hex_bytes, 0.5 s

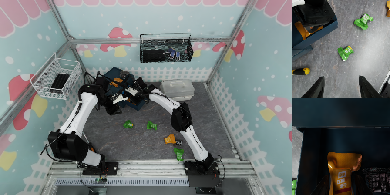R -100 743 583, -52 79 32, 53 1 85, 44. L -173 641 427, 39 90 19, 45 -1 -90, 57. Camera 859, 0 78 63, 100 0 0

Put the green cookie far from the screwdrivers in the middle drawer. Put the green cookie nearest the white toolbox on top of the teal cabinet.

94C8245C07F18C58288698008008008008008005FF
